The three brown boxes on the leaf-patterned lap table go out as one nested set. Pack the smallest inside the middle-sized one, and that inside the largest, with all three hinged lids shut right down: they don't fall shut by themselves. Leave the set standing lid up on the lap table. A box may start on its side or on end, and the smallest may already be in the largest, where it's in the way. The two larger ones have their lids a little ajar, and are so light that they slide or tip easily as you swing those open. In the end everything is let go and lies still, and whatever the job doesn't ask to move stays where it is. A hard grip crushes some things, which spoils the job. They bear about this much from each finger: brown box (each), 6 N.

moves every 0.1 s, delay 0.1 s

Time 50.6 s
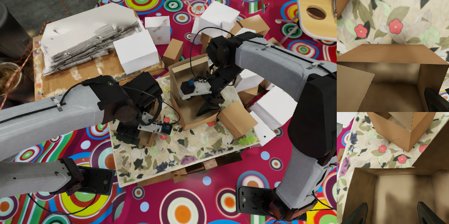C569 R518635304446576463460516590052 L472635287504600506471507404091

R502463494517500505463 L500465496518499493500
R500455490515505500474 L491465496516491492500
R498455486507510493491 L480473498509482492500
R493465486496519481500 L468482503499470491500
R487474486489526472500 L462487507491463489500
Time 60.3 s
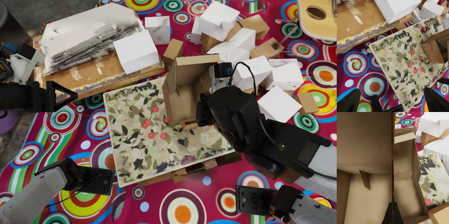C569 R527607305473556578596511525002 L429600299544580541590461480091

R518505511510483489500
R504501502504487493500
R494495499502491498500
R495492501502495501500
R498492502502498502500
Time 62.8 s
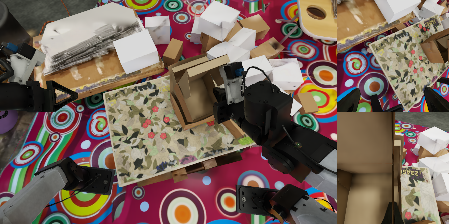C569 R531608308467552579592499539002 L429600299544580541590461480091

hold
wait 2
R502503500
R504505501
R506508502499501500500
R506510501
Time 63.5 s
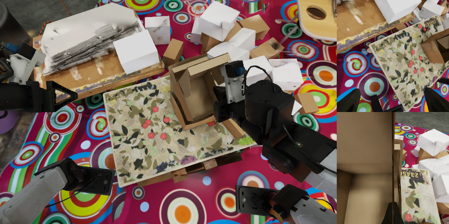C569 R531607309467550580592500539002 L429600299544580541590461480091

R504515499
R503519497498500498500
R503524497497500497500
R505530495495500496500
R505532494494500496500
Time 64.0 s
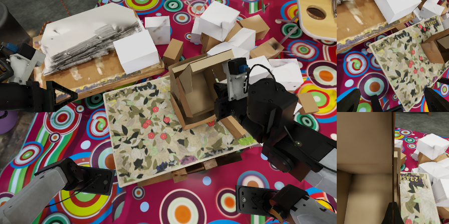C569 R531606310466547581592501538002 L429600299544580541590461480091

R505530494494500496500
R504530494493500495500
R504531494492500495500
R504531493492500495500
R504528493493500496500
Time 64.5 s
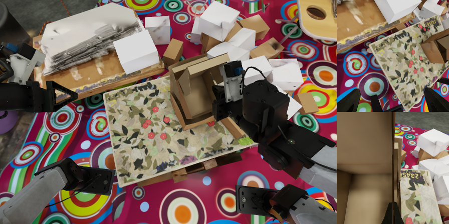C569 R531610311467550580592500538002 L429600299544580541590461480091

R503527494490500495500
R502528496486500494500
R500525499485500494500
R498511503490500497500
R499508503492500498500
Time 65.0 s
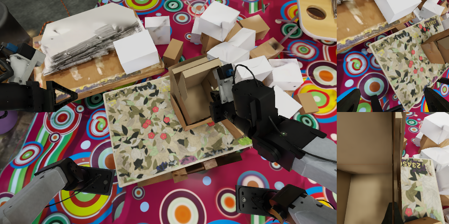C569 R531617310471562572592499539002 L429600299544580541590461480091

R499511502491500497500
R499515501490500497500
R499515502490501497500
R501512501492501498500
R501512500494501498500
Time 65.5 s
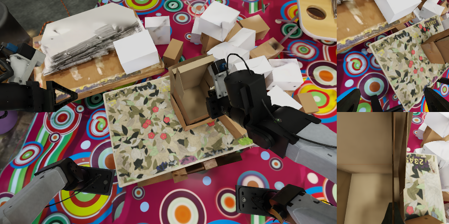C569 R530619311473570566592499539002 L429600299544580541590461480091

R501513499494501498500
R501516499494500498500
R501516499494500498500
R501515499494500498500
R502514499495500498500
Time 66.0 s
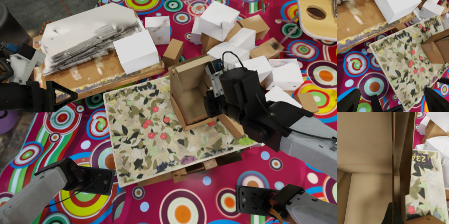C569 R529622312474573563592499539002 L429600299544580541590461480091

R502515498496501499500
R503516498497501499500
R503518498497501499500
R504520496496500498500
R505524494495500498500
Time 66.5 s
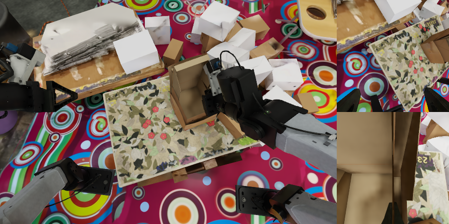C569 R528623313473573563592500539002 L429600299544580541590461480091

R506525493495500498500
R507528491495501497500
R508531490494501496500
R508530490494501496500
R507530490495500497500
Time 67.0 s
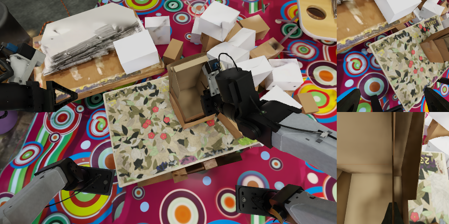C569 R527626314473572564592500539002 L429600299544580541590461480091

R507529490495500497500
R507531489494500497500
R507531489494500496500
R508529489494500496500
R508526489494501496500
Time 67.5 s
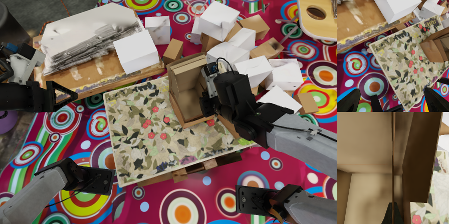C569 R527629314473572564592500539002 L429600299544580541590461480091

R508523489495500497500
R507521489495500497500
R507521488495500497500
R508521489495500497500
R508521488494500497500
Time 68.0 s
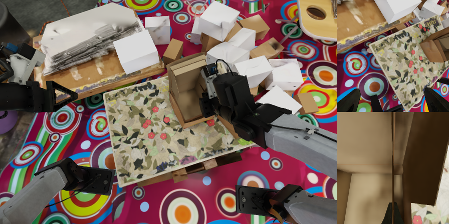C569 R528631314473573563592500539002 L429600299544580541590461480091

R506516491495500497500
R504509495497501498500
R503506497
R502505497
R501503498
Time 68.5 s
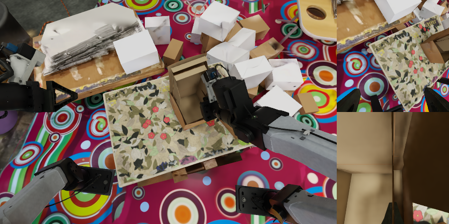C569 R529634312475575561592500539002 L429600299544580541590461480091

hold
hold
hold
hold
R500500500500500500507
R500499500500500500507
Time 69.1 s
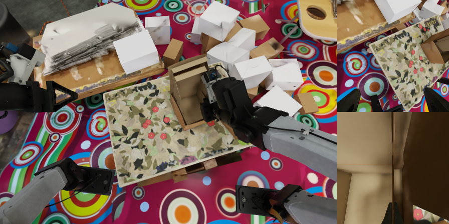C569 R529635312475576560592500538004 L429600299544580541590461480091

R499499500501499500505
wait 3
R498495504
R496490507
R495483508
R494475510
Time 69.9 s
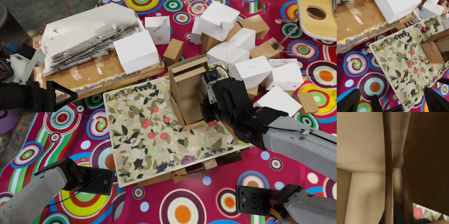C569 R530636311476577559592499538007 L429600299544580541590461480091

R494465511503500502500
R495460509504500502500
R500455499505500503500
R503449491506500504500
R501457495507500504500
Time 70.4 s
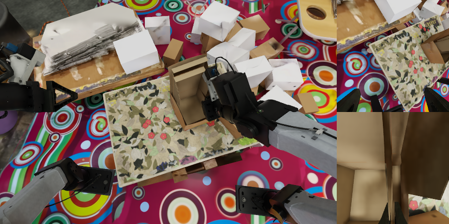C569 R532628308478580556592498538007 L429600299544580541590461480091

R497467503507500504500
R496479506505500503500
R496482506504500503500
R496482506504500503500
R496482506504500502500
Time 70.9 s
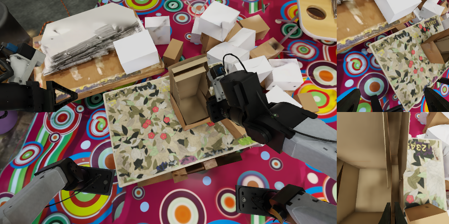C569 R532624308477578558592499538007 L429600299544580541590461480091

R496484505504500502500
R497488504503500502500
R499494502
R499497501
hold
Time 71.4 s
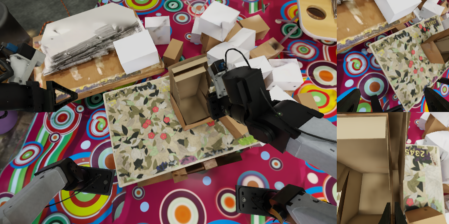C569 R531620309475576560592500538007 L429600299544580541590461480091

hold
hold
hold
R513496493499497499540
R526493487498494498540
R534490483498490498540
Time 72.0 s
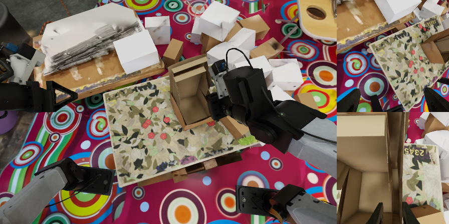C569 R534618307475576560592499539046 L429600299544580541590461480091

R525497486498491498538
R523512483498488498526
R525523480496487498508
R530527477496487497500
R523524479496487498500
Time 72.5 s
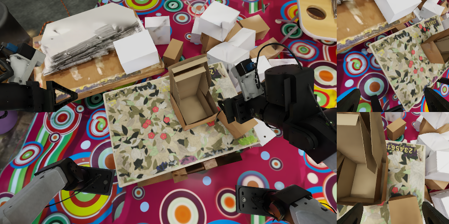C569 R547615304471575559589498546083 L429600299544580541590461480091

R516524481497488499500
R511526483497489499500
R509526484497491500500
R507523487497492500500
R505520489497493500500
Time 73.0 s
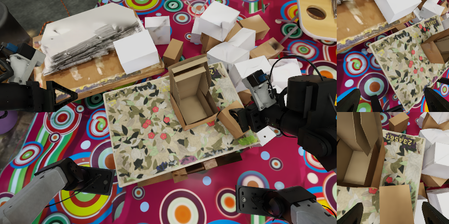C569 R554619300467575557585498553083 L429600299544580541590461480091

R505519490498494500500
R505519490498495501500
R506520490498496501500
R504519491497496501500
R502517492497496500500
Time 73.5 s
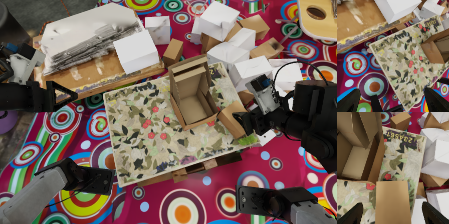C569 R556621298464575556583498556083 L429600299544580541590461480091

R500516493497497500500
R500515493497497501500
R500516493496498501500
R500515493496498501500
R500512494497499500500
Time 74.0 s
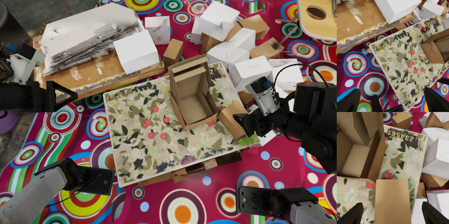C569 R556622297463575555582498557083 L429600299544580541590461480091

R500508497
R500505499
R500503500
R500502500
hold
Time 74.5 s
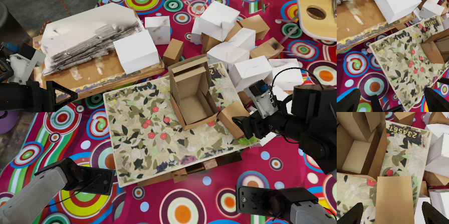C569 R556624297463576554581499558083 L429600299544580541590461480091

hold
hold
R502507498
R504514497
R505519496
R503519497
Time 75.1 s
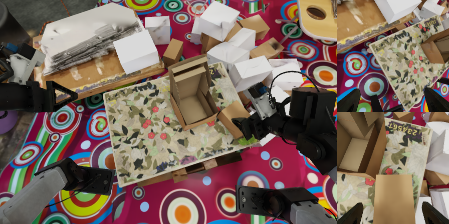C569 R557628296463576554582499557083 L429600299544580541590461480091

R501512498
R500511498
R500509500
R500511499
R500508499
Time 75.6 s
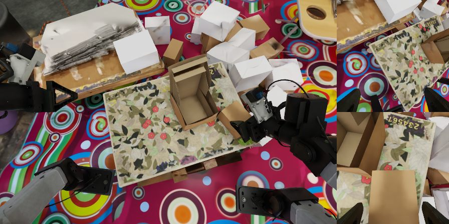C569 R557633296463576554582499558083 L429600299544580541590461480091

R500506500
R500506502
R499508502
R499509502
R499507501
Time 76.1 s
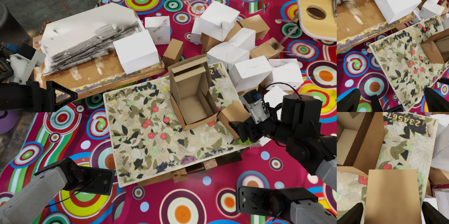C569 R557636297463576554582499558083 L429600299544580541590461480091

R499503500
R499501499
hold
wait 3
R499500500500500500487
R500500500500500500487
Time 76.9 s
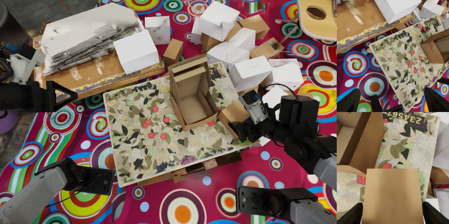C569 R557637297463576553582499558078 L429600299544580541590461480091

R500499500500500500493
hold
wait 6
R500489502
R500480505
R510460508502502498500
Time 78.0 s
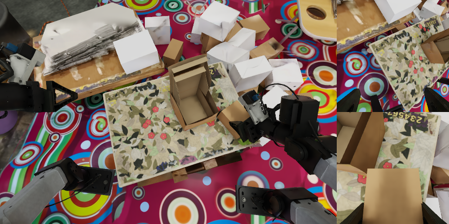C569 R557637295463578551582501558072 L429600299544580541590461480091

R520442514506504498500
R510428521513507498500
R495425523517508499500
R478445518514509500500
R470464514511510502500
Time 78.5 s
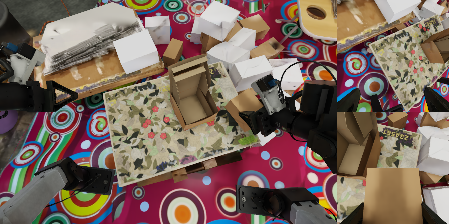C569 R556616299466573560584494554072 L429600299544580541590461480091

R468477513508512504500
R482482512506513503500
R481487512505513504500
R474489514506512504500
R465490514507511505500
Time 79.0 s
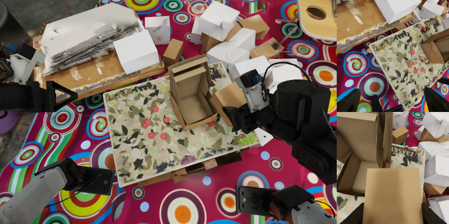C569 R542612300466567566586494551072 L429600299544580541590461480091

R478492512505511503500
R481493511504511503500
R480492512505510504500
R476491512506509505500
R480490512505508504500
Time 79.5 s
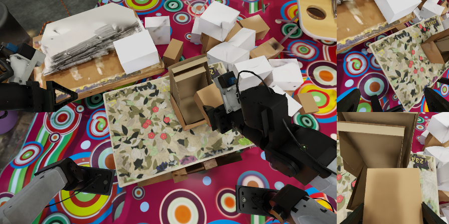C569 R530614301467564569588496546072 L429600299544580541590461480091

R484489511505508504500
R486487512505507504500
R487486511505506503500
R488487511505506503500
R489487510505505503500
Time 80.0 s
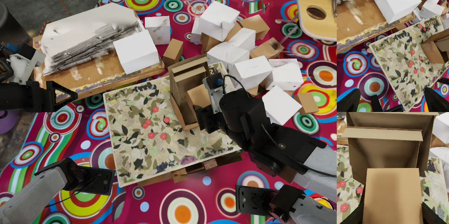C569 R524615302468562571590497543072 L429600299544580541590461480091

R490488510505505503500
R490488509504504503500
R490489509504504503500
R492489508504504502500
R494489507503503502500
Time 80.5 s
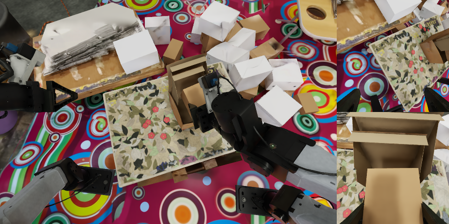C569 R521615303468561573591497542072 L429600299544580541590461480091

R496489507503503502500
R496489507503503502500
R496489507503503502500
R496489507503503502500
R497490506503502502500
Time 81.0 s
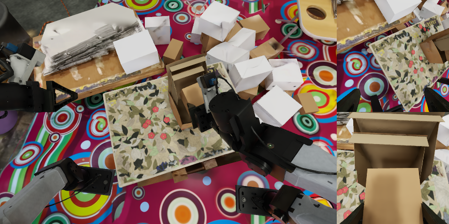C569 R520615303469560574591497541072 L429600299544580541590461480091

R499492505502502501500
R500496503
R500498501
hold
hold
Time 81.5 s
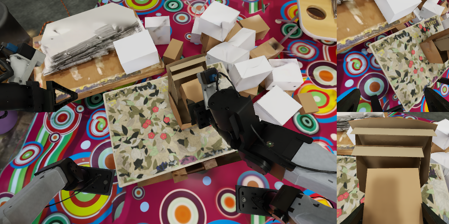C569 R520612305469558576592498539072 L429600299544580541590461480091

hold
R498503499
R496504500500502500500
R494506500500503501500
R494504501500503501500
R497503502500503502500
R498504502
